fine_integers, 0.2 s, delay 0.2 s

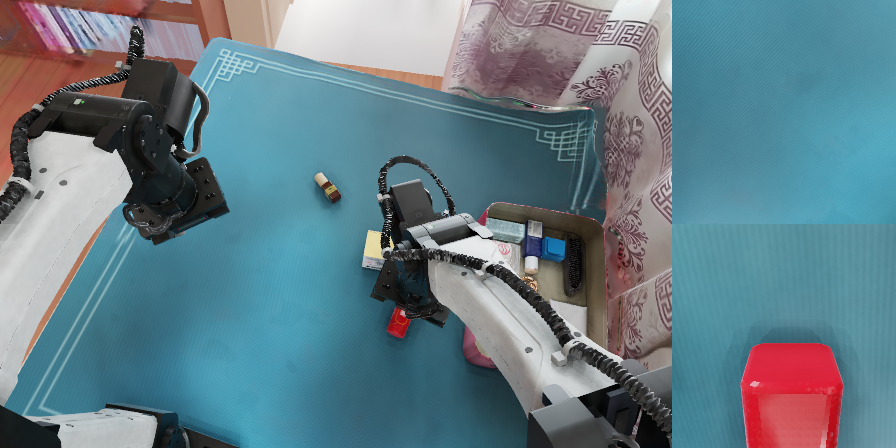R 301 -32 31, 6 0 -100, -11 -99 -1, 60. L 285 273 154, 14 2 -99, 68 -73 8, 50. Camera 94 18 699, 40 13 -91, 30 -95 0
30139,-3237,3075,-31320,1806,-872,5955,28469,27329,15409,28836,11452,2143,5011

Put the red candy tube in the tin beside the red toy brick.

30168,-3332,2574,-31368,1808,-673,5960,28470,27330,15434,28841,11450,2140,4984
